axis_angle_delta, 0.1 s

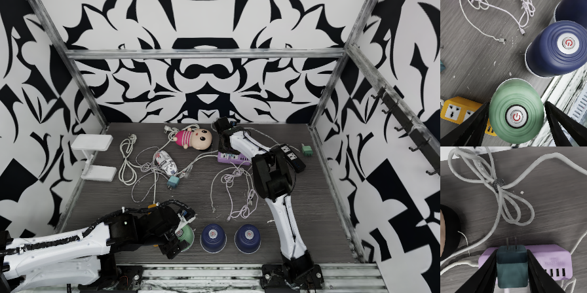R 531 -116 52, 47 -9 -88, -17 -98 1, 41. L 118 80 104, 28 -41 -87, -82 -57 0, 89. Camera -124 -55 883, 63 -1 -78, -1 -100 1

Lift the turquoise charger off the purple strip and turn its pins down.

right position: -1.1 -0.4 3.0; rotation: 0.98 -0.02 0.19 4.8; gripper: 2.5
left position: -0.2 0.4 2.5; rotation: 0.97 0.24 0.10 0.9; gripper: 9.0
